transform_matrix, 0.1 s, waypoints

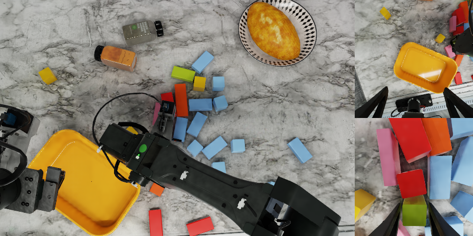R 274 27 15, 32 -10 -94, -27 -96 1, 44. L 208 245 220, 33 -7 -94, -25 -97 -1, 92. Camera 152 -3 749, 25 -1 -97, -6 -100 0
right matrix: 0.909 -0.267 0.319 0.274 -0.247 -0.964 -0.101 0.027 0.335 0.013 -0.942 0.015; gripper: 0.044
left matrix: 0.911 -0.253 0.326 0.208 -0.244 -0.967 -0.072 0.245 0.334 -0.014 -0.943 0.220; gripper: 0.092

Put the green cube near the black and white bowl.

right matrix: 0.910 -0.266 0.317 0.272 -0.237 -0.963 -0.127 0.020 0.339 0.040 -0.940 0.008; gripper: 0.037
left matrix: 0.911 -0.254 0.326 0.209 -0.243 -0.967 -0.075 0.245 0.334 -0.011 -0.943 0.220
